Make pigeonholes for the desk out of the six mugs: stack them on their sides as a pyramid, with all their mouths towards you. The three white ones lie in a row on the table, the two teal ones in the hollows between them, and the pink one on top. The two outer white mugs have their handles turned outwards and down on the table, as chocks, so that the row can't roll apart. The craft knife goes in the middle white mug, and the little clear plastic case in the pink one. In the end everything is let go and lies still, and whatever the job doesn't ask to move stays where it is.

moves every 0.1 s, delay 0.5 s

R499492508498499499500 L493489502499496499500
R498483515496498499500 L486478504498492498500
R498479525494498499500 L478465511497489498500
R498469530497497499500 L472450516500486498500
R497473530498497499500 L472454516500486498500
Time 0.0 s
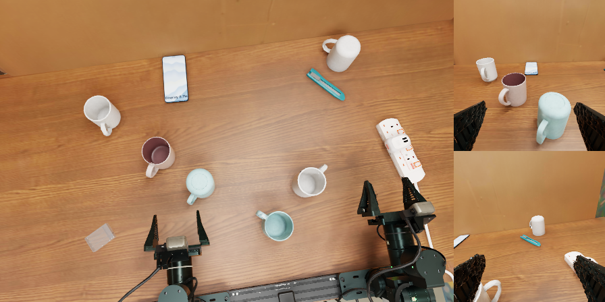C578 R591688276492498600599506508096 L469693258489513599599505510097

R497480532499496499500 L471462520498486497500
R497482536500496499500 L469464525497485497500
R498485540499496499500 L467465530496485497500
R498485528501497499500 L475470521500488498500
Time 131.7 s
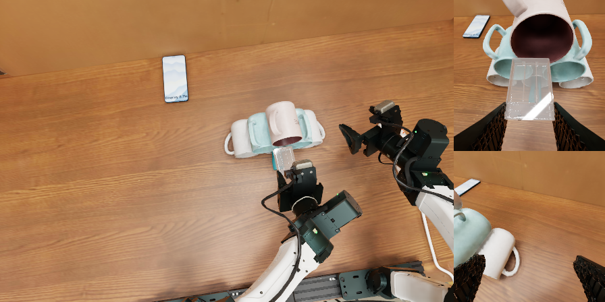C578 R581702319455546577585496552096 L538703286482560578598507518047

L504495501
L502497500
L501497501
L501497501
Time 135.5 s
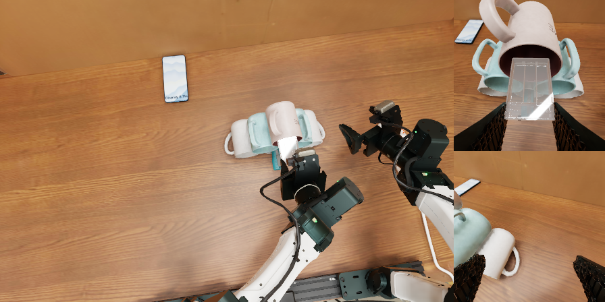C578 R581702319455546577585496552096 L540700292485560579599503517047

L496503519
L497505521
L499504519
L500503516
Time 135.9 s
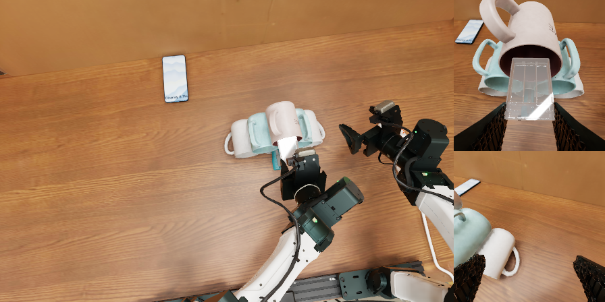C578 R581702319455546577585496552096 L539699293485560579599503517047

L501502510
L502502505
L503501502500502500524
L503501501501502500524
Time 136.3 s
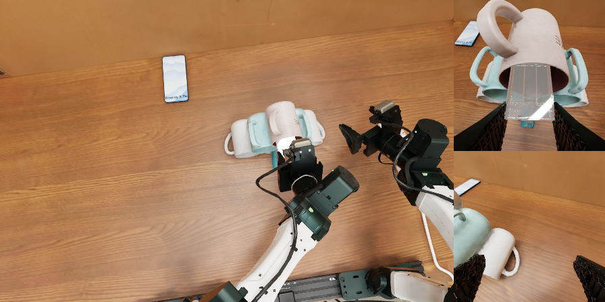C578 R581702319455546577585496552096 L537700299484560578598502519047

L503501501501502500519
L501502500
L500504498
L500504498
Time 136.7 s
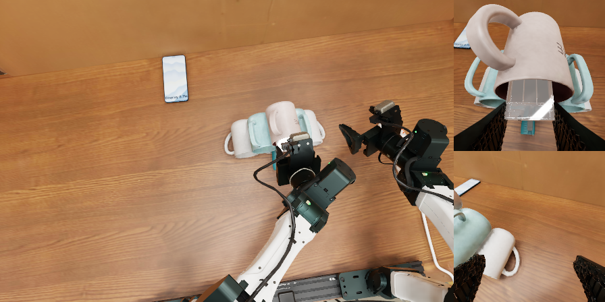C578 R581702319455546577585496552096 L537701301484560578598503518049

L498503494499500501500
L496503489499499502500
L497504482
L498504475
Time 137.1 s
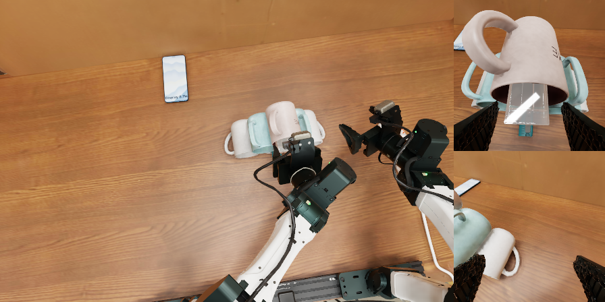C578 R581702319455546577585496552096 L538700302485559579599502517070

L503504470
L507501469503499497500
L504495477504499497500
L502495483504498496500
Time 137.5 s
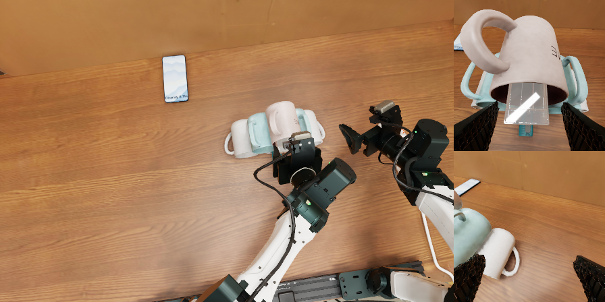C578 R581702319455546577585496552096 L537702301485560578599504517070

L502496485504497496500
L501495487503498497500
L500493494504498497460
L498490500504498497460
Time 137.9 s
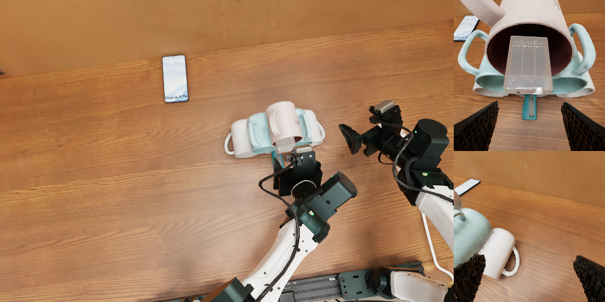C578 R581702319455546577585496552096 L539707293485562577599506514070

L496490504503498498466
L495491505503498499484
L496491507503498499492
L496492507
